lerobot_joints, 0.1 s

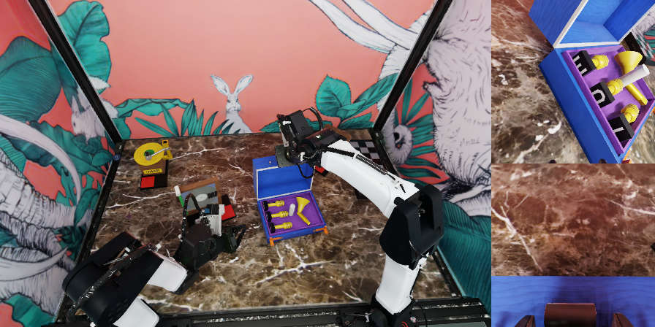R joints 30 108 99 -46 13 17, 446 -98 198, 59 8 -80, 15 -99 1, 45. L joints -37 92 13 58 11 -40, 265 59 71, 61 -71 -36, -38 -66 65, 27. Camera -86 54 827, 63 -3 -78, -6 -100 -1
{"right_j1.pos": 29.8, "right_j2.pos": 107.5, "right_j3.pos": 99.0, "right_j4.pos": -45.9, "right_j5.pos": 12.6, "right_j6.pos": 16.8, "right_grip.pos": 47, "left_j1.pos": -37.0, "left_j2.pos": 92.2, "left_j3.pos": 13.3, "left_j4.pos": 57.7, "left_j5.pos": 11.0, "left_j6.pos": -39.7, "left_grip.pos": 28}

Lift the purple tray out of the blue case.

{"right_j1.pos": 31.1, "right_j2.pos": 102.5, "right_j3.pos": 100.2, "right_j4.pos": -51.1, "right_j5.pos": 13.6, "right_j6.pos": 18.5, "right_grip.pos": 48, "left_j1.pos": -37.0, "left_j2.pos": 92.2, "left_j3.pos": 13.3, "left_j4.pos": 57.7, "left_j5.pos": 11.0, "left_j6.pos": -39.7, "left_grip.pos": 27}
